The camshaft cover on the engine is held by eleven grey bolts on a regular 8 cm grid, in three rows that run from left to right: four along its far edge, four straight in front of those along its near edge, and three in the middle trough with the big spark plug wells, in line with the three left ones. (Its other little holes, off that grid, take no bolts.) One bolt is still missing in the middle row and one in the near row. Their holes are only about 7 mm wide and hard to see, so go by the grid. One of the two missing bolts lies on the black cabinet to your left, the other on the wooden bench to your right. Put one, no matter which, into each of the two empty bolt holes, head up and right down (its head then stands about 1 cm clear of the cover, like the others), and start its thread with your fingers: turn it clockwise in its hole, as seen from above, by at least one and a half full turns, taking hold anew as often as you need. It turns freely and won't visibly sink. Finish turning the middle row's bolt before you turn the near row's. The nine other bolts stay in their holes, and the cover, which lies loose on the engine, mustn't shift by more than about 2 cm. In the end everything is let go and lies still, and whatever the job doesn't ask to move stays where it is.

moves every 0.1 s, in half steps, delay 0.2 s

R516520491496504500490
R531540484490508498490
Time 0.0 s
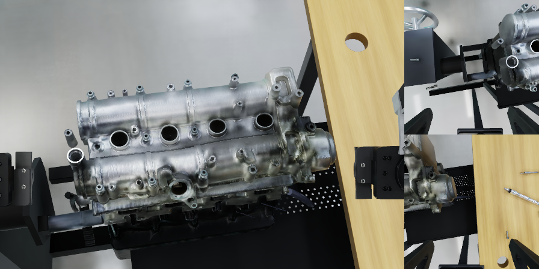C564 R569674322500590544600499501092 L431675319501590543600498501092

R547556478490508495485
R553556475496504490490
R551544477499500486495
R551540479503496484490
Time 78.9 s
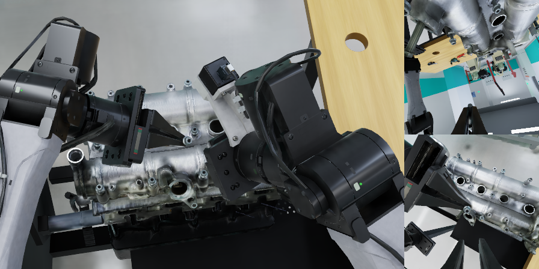C564 R506655320456579543580513558019 L497667329582558504516471594005

R496500510511492487500 L533470480505512490495
R496502508509492488500 L529470479506512492495
R496500508507496490500 L523470479506510492495
R498500510506498492500 L517468481506508492495
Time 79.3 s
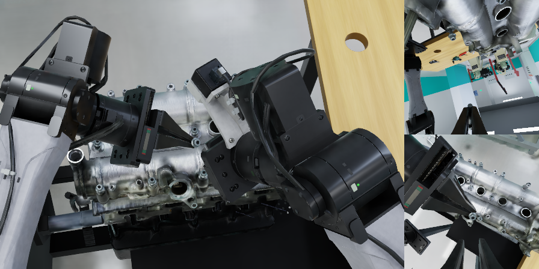C564 R505655320457579543578508562019 L499667328582557501518472594005

R500500510506500494500 L513472479504506492495
R500502508504500494500 L513472477504506492495
R498500506 L513472477504506492495
R498500506 L511474479504506492495
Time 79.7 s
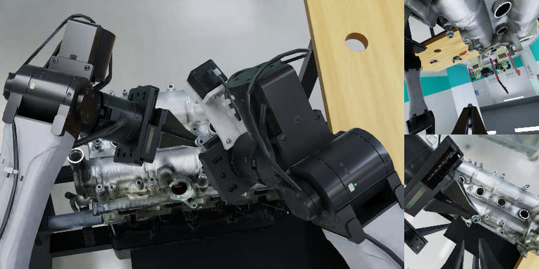C564 R505655320458579544577505564019 L500667329582557501519471594005

L507476484504504494495
L501480488504502496495
L500484490
L498488490
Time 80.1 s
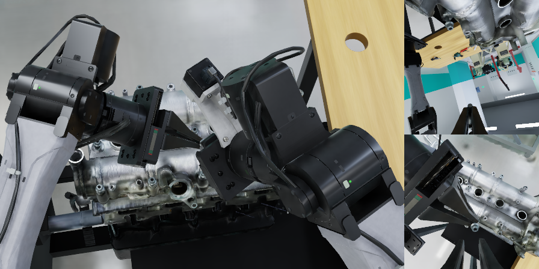C564 R505655321459580545577503564019 L502665327584554499521471593005

L498490492
L498494496
hold
hold
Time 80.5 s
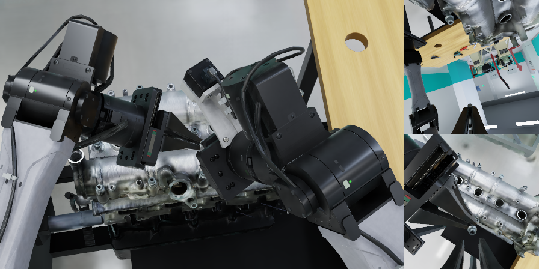C564 R505655321460580545577503564019 L502663326584554499521469593005

L500504502
L500504502
hold
L500504502
L500504502
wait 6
R494504504
R490506506
R488508509498498500500
R487514513
R485518515496498498500
R487516515
R487514513
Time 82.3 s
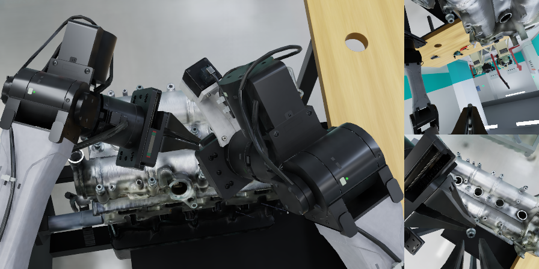C564 R504656322460580544577503564019 L502663326584554499521469593005

R489510511498498498500
R490506508
R490506506
R494506502
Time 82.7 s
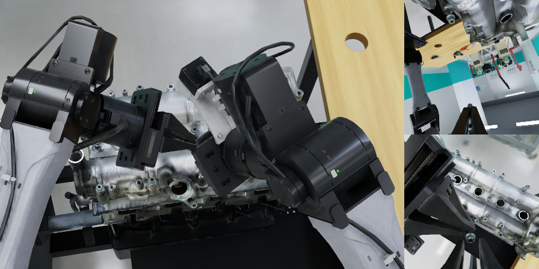C564 R504658323461581543577503564019 L502663326584554499521470593005

R496504500
R494504500
R494504500
R496504500
R496504502
R498502502
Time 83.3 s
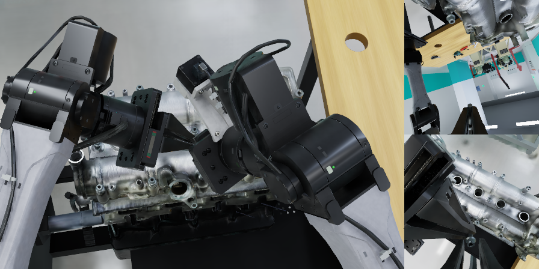C564 R503658323461581543577503564019 L502663326584554499521470593005

R498502502
hold
hold
hold
hold
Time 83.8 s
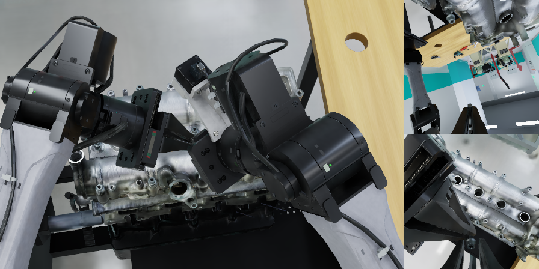C564 R503658324461582542577503564019 L502663326584554499521470593005

R500498500500500502489
R500500500500500502489
R498500500500500502494
hold
hold
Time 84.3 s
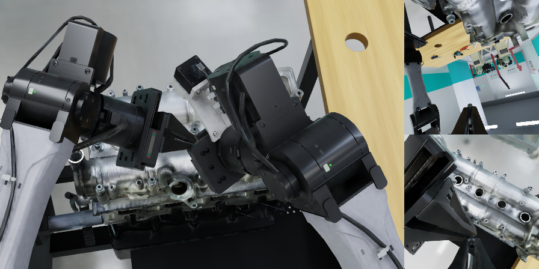C564 R503658323461582542577503564009 L502663326584554499521470593005

hold
hold
hold
hold
R502496500
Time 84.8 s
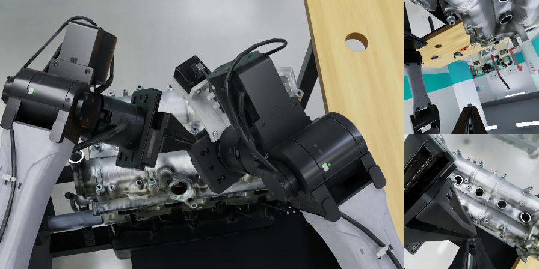C564 R502659324461582542576504564009 L502664326584554499521470593005

R502496500
R502496500502500500491
R502496500502500500491 L502496500
R502496500502500500492 L502496500
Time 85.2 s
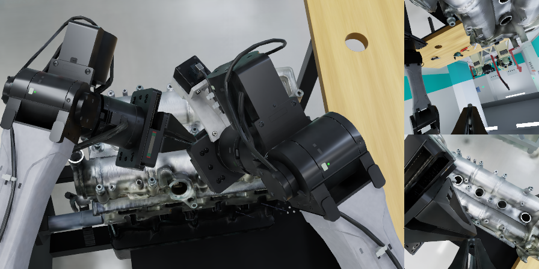C564 R502659324461582542576504564009 L502664326584554499521470593005

R502496500
R502496500
R502496500
R502496500
R502496500
hold
R502496500
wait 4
L500498500502500500514
hold
hold
L498502502502500502489
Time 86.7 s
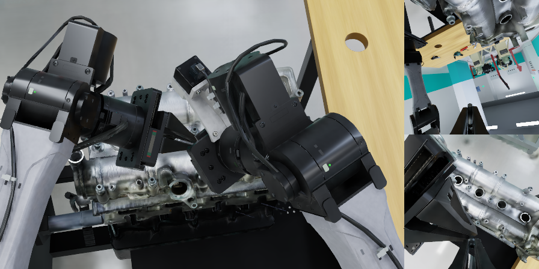C564 R502659324461582542576503565009 L502663326584554499521470593012

L498502502502500502489
L498502502500500502495
L498504502
L498502502
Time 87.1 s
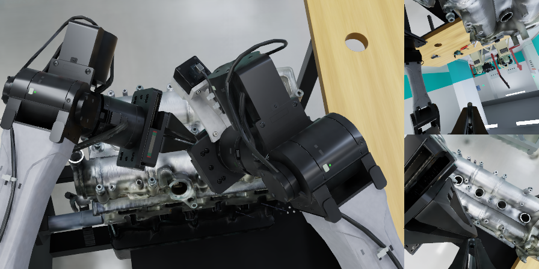C564 R502659323461582542576503565009 L502663326585553499521469593006

L498504502
L498504502500500502514
L498506502500500502514
L498506502500500502508
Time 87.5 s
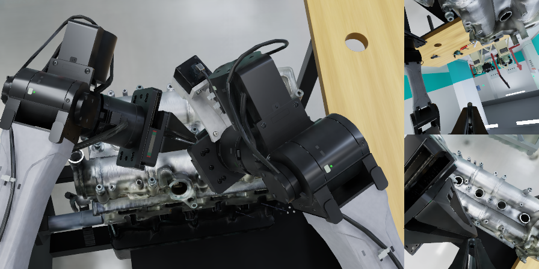C564 R502658323460581543576503565009 L502663326585553499521469593009

L498508502
L498508502
L498506502
L486500503500494502500
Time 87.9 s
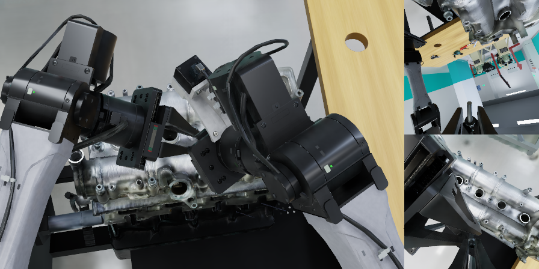C564 R502658323460581543576503565009 L502662326585553499521468592019

L472492503502490500500
R510514504496506498492 L456478502508484500500
R522528509492510494492 L440466501512480497500
R537550514485516489492 L434456493516478497500
R551566520481522485492 L433452489516478497500
R559578521479526483492 L455466486512484499500
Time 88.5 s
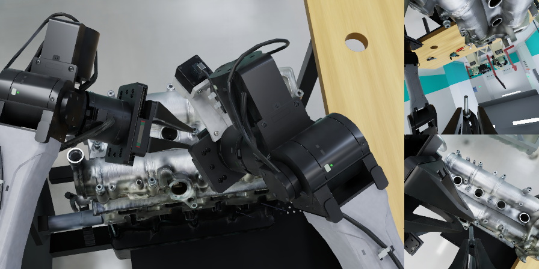C564 R503659324462582542577503564009 L497661328585553506515466593019

R563582519477526481492 L475482487506490500500
R553566513483522483492 L489492489
R547558514485520485492 L491496488
R541558512483518485492 L491498488
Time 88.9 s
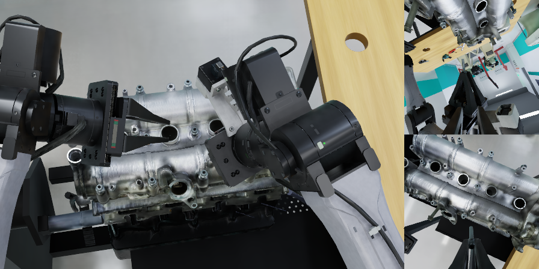C564 R510669327471588537583504556009 L491656328584552515508460591019

R541560512483518485492 L491498488
R535558510483516487492 L492494490
R526560507481512487492 L494492496
R518558507483510487492 L496496500
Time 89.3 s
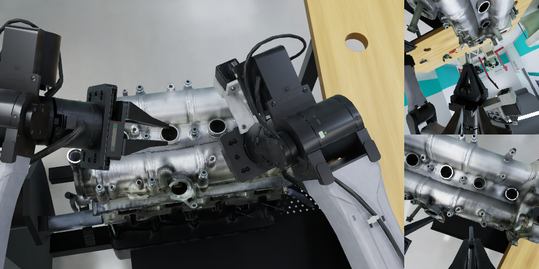C564 R517675329479592535588502548009 L490656326584552515508461592019

R516556505483508489492
R514556503483506489492 L500502504
R514552505483506489492
R512550505485506489492
